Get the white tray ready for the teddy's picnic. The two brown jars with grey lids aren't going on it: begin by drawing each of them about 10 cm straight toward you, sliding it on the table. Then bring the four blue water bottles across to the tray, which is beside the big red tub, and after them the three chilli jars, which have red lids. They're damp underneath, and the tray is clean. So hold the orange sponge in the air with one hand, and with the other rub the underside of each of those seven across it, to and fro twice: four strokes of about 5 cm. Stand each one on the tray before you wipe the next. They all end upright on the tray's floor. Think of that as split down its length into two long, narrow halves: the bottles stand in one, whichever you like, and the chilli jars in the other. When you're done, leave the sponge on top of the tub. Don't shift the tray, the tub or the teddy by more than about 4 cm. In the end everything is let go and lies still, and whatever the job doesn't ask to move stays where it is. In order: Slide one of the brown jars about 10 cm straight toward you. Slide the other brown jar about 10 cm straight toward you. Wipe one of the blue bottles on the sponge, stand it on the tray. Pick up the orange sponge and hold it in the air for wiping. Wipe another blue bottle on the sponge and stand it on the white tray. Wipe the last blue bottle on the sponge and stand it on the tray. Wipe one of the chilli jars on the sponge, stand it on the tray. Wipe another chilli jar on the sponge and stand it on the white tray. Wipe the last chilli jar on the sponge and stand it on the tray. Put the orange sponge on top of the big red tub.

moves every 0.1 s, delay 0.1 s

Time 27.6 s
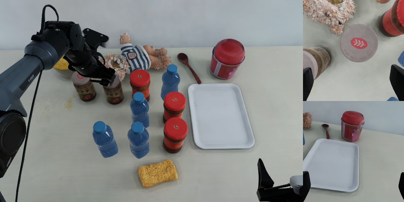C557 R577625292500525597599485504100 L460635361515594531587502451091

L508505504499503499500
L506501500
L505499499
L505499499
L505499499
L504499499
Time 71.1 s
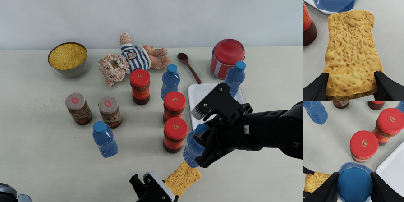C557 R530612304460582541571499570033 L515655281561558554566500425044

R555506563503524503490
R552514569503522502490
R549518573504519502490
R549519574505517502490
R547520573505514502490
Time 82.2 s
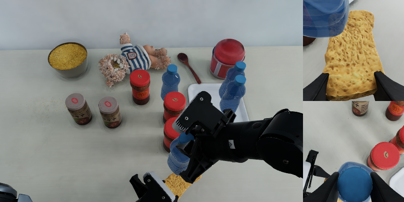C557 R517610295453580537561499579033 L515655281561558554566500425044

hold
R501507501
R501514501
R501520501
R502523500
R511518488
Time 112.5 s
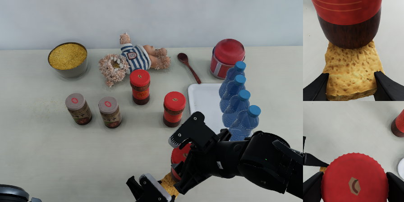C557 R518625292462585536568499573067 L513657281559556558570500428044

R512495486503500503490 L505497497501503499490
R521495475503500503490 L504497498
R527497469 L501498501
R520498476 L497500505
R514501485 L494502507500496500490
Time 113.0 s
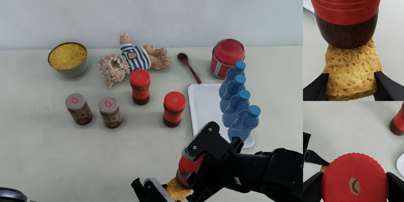C557 R524623286458582539567499574067 L516655278564555554564500423044

R499501504 L494503506499496500490
R487500518 L495503505499497501490
R477499529 L495503504499497501490
R470498535 L497503500
R478498526 L501501496
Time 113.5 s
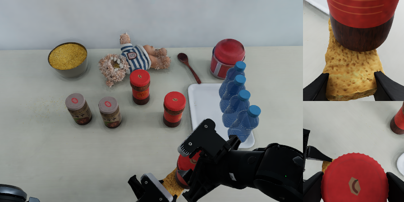C557 R521624289461584537568499573067 L513656282560555558569500428044

R487495517503500503490 L505499494501503500490
R493494510503500503490 L506498494501504500490
R495494507503500503490 L506498495501504500490
R495494507503500503490 L505498497501503500490
R495494507503500503490 L504498498
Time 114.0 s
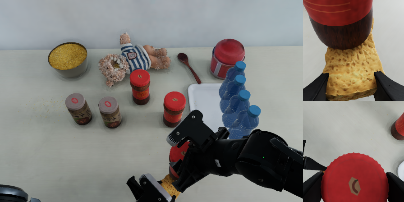C557 R518624293461585537568499573067 L513656281560556557569500428044

R496495506502500503490 L503498499
R496495504 L502499499
R498496502
R498498500 L498501501
L497501502
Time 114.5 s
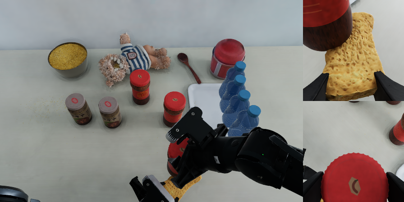C557 R517623295460583538568499573067 L515656280562555556567501425044

L497502502
L497502502
L497502502
L497502502
L497502502
L497502501
L498502501
R504492505500504499490 L498502500
R508485511500508499490 L498502500
R518481527500520500490 L498502500
R528482541500530499490 L497503499
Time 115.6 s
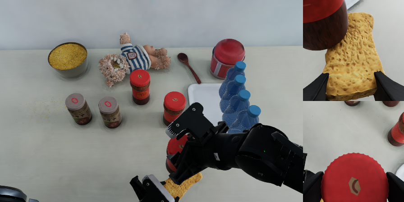C557 R517620297460583540572501570067 L515655280563554556567501425044

R536489552500538499490 L498503499
R540496557500542498490 L498503499
R543504561500543498490 L498503499
R545509564500544498490 L498503499
R545514568500543498490 L498503499
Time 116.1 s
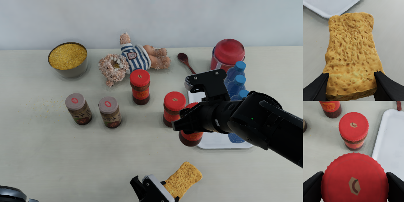C557 R528618319486583554597501523067 L515655280563554556567500425044

R544518571501543498490 L498503499
R541522573501541498490 L498503499
R538524573501539498490 L499502500
R535527570501530498490 L499502500
R532528566501522497490
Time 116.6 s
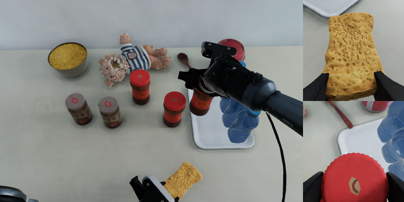C557 R541629350517584552594502467067 L515655280563554556566500425044

R528526550501512497490
R524524534500506496490
R518516518501502497490
R513509511502500497490
R509502506502500497490
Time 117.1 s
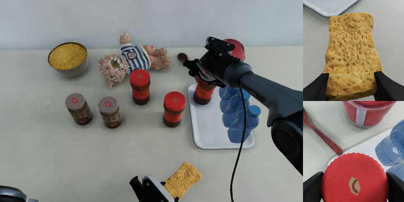C557 R548642368524584549589501454067 L515655280563554556566500425044

R508500501
R507500499
R507500499
R507500499
R507500498
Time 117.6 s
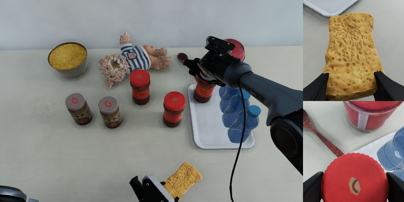C557 R548642369524583550589502455067 L515655280562554556567501425044

R507500498
R506500498
R505500498
R504500498
R503500498
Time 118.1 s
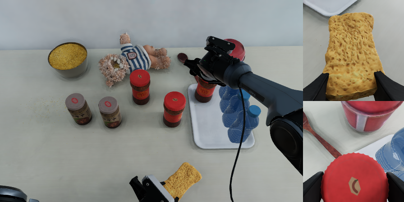C557 R549643369525582551589500455067 L515655280562554556567500425044

R503500498
R503500498
R502499498
R502499499
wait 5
R499500499500500500522
R499501499499500500522
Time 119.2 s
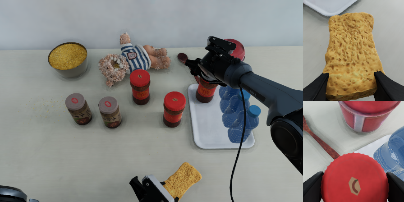C557 R550643369526582550589500454069 L515655280562554556567500425044

R497492496499499500518
R494485492498497501500
R484481485496490501500
R475480479494483502500
R464485470491472501500
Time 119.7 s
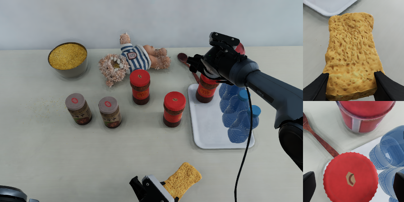C557 R550636366525583550591498458088 L515655280562554556567500425044

R458491463489465500500
R455496459489460500500
R454498458489458500500
R454500459492458501500
R453500460494457502500
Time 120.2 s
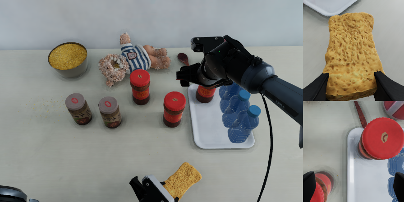C557 R536629351502589545600495506088 L515655280562554556567500425044

R458503465497462503500
R461503472499466504500
R469508484500477504500
R475512493501484503500
R482510499501492503500
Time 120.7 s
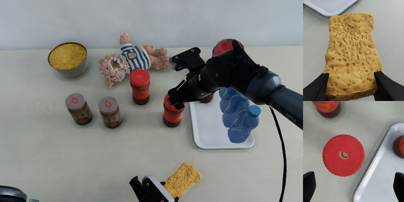C557 R524629338482591537586497550088 L515655280562554556567500425044

R487508501500496503500
R490508501500498503500
R491508501
R492508502
R492507502
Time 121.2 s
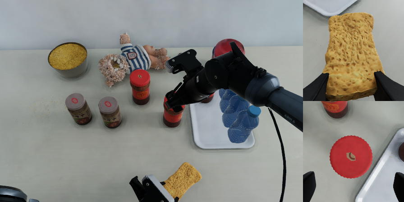C557 R522630338479591536584498554088 L515655280562554556567500425044

R493507501
R495505500
R498503500
hold
hold
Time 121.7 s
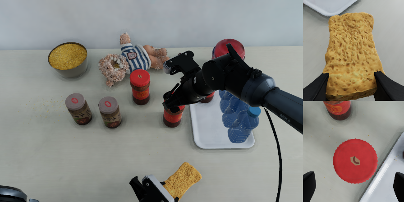C557 R520631338477590536584500555088 L515655280562554556567500425044

hold
R498509504500500499506
R496517507500501499506
R494526511
R493530513
R494525511
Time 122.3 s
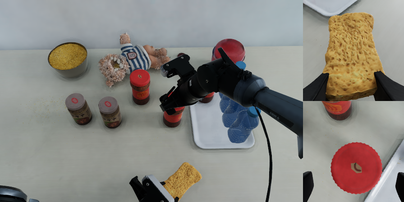C557 R518638340477591536584499555093 L515655280562554556567500425044

R495519509
R497509505
R499503503
R500499502
R500498501
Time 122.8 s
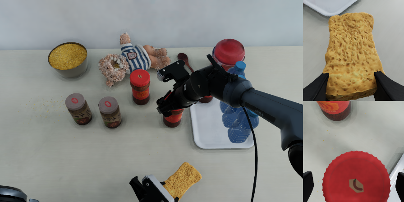C557 R517644343478591536584499555093 L515655280562554556567500425044

hold
hold
hold
hold
hold
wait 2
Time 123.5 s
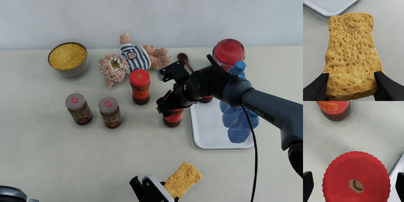C557 R517644343478591536584499554093 L515655280562554556567500425044

R500499501500499500460
R500499501500500501460
R500499501500500500460
R500499501500500500460
R500499500500500500460
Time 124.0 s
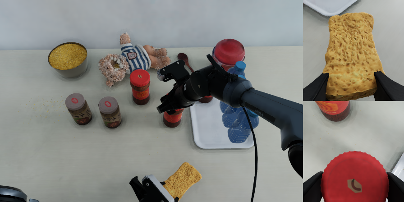C557 R517644343478591536584499554067 L515655280562554556567500425044

R500499500500500501460
R500490499
R500480498
R499467485500498501490
R498454474501497501490
R496445457503495502490
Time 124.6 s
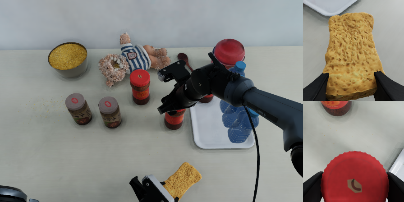C557 R518641340479592533583500555067 L515655280562554556567500425044

R496444443503494502490
R497450432502492502490
R498455428501490501490
R499466429502489501490
R501476431502488501490
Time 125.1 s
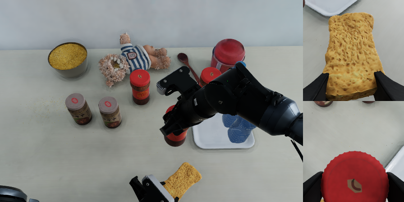C557 R516623315474592530576500565067 L515655280562554556567500425044

R502491445502490501490
R502502458502492501490
R501509477502496502490
R499511491503498503490
R506504490504499504490
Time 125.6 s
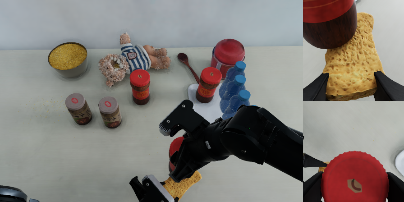C557 R518624294472593526567500574067 L515656280562555556567501425044

R515499480503500503490
R524497471 L502496501
R529498466 L502496501
R522499475 L502496501
R514500485 L501497501
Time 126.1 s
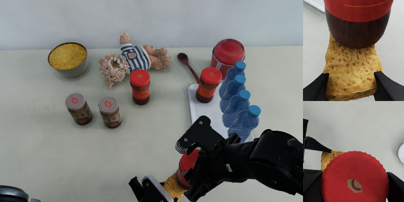C557 R525624286468591528567500574067 L514656280562556556567501425044

R497498506 L501497501
R484497521 L502497501
R475495532 L501498500
R469495537 L502498499
R476495528503500503490 L503498498
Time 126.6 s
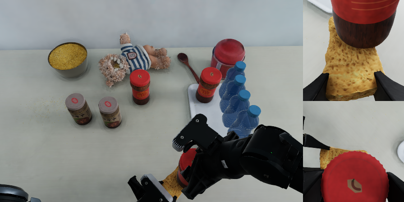C557 R523625289472592527567499574067 L514656281561556557568501427044

R484495518503500504490 L503497498
R500496498503500504490 L503497498
R511496484502500503490 L503498498
R520497474502500503490 L503498499
R526498467
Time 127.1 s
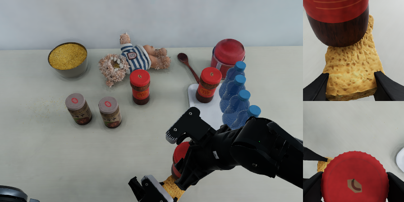C557 R521624291470591528567499574067 L514656280562555556567501425044

R520499475 L499499503
R512500485 L498500503
R497500505 L498500503
R485498519 L499501502
R475497531
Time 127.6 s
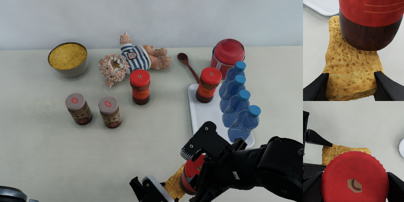C557 R526624285469591528567500574067 L515656280562555556567500426044

R469497537
R477497528 L502500497
R486496517503499502490 L502500496
R493496509503500503490 L502500497
R495496507503500503490 L502500497
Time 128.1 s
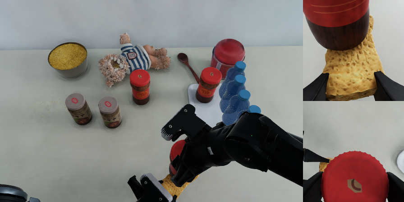C557 R519624293471592526567500574067 L514656281561555557569500427044

R495496507503500503490 L502500498
R495496507503500503490 L501500498
R495496506502500502490
R497497503
R498497501 L499500502
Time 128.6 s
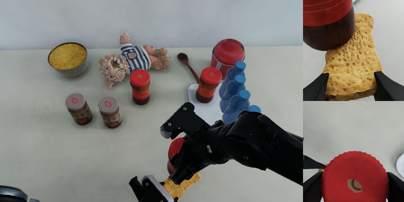C557 R518624294470591528567500574067 L515656280562555556567500426044

R499498500 L499501502
L499501502
L498501501
L498501501
L498501501
L498501501
R503492504500504500490 L498501501
R506485509500508500490 L498501501
R514482521500519500490 L499501501
R523484531499528499490 L499502500
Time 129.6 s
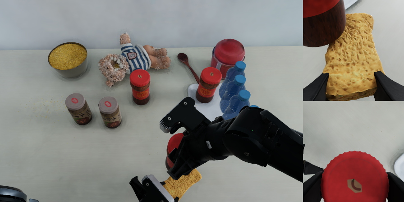C557 R517621297469590530571500571067 L515655280563554556567500425044

R530492540499537499490 L499502500
R534500544498541499490
R536510546498543499490
R536515547498544499490
R537521547499544499490
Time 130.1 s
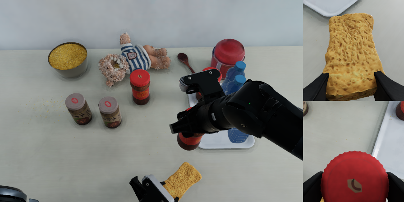C557 R527619314488590541596501527067 L515655280563554556567500425044

R538524547499545499490
R539526547499544499490
R538527548500544499490
R538529546500542498490
R537530543500540498490
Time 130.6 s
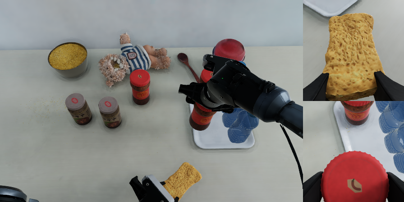C557 R540630335513591539594502466067 L515655280563554556567500425044

R532529532499530498490
R527526524499520497490
R519519513499511497490
R513513508500506497490
R509506504501503498490
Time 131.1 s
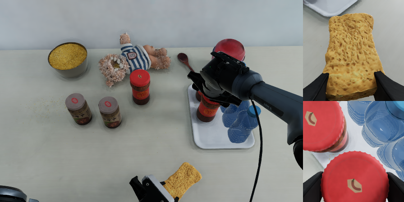C557 R549642347526591532578500437067 L515655280563554556567500425044

R507502502
R506502500
R506502499
R506501498
R506501498
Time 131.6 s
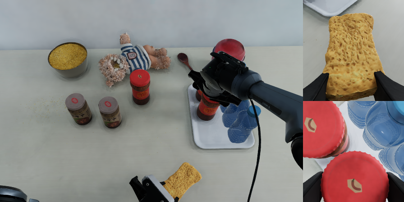C557 R549642349526591533577502436067 L515655280562554556567501425044

R505501498
R504501497
R503501497
R502501497
R502501497
R502501498
R501501498
R501501498
R501501499
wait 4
R501501499499500500514 L500500500502500498490
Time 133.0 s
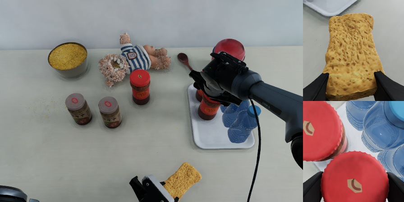C557 R550643349527590534577501436067 L515655280562554556567501425044

R501502498499500500513 L499500500503500497490
R497492497499498500510 L499498501503499497490
R491482497499496501500 L499498499502500498490
R479476500499488502500 L500498498
R467474503500481504500
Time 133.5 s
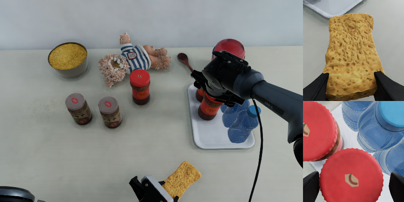C557 R551640348528590532578498437078 L515655281563552558568501426044

R452478507500470504500
R444482509500463504500
R437485510501458504500
R434490511502457504500
R431494514505456505500
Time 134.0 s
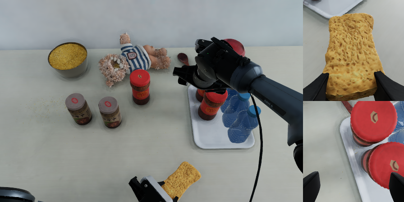C557 R535632350510591539597500476078 L515655280563552558567501426044

R429496515508456506500
R428496516511457506500
R427496517513458506500
R432496516515462505500
R438497515516466504500
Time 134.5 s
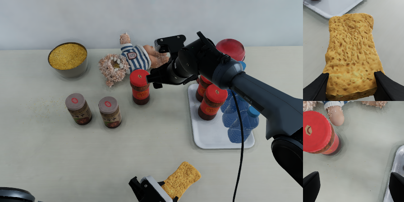C557 R510631355481587545594503534078 L515655280563552558567501426044

R450501514513475504500
R461504514510483503500
R474503510506491503500
R482500506504496504500
R487497504503498504500
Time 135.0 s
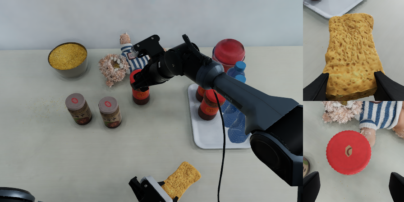C557 R497633359468582547580498560078 L515655280563552558567501426044

R487496503503499504500
R488496503502499504500
R488496503502499504500
R491497502502500504500
R494499501
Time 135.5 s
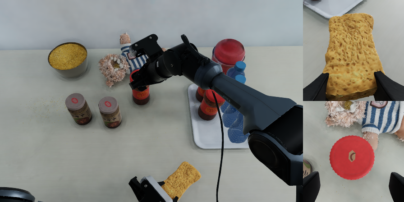C557 R495633360465581548580499560078 L515655280563552558567501426044

R497500500
hold
R501502499
R501502499
R501502499
hold
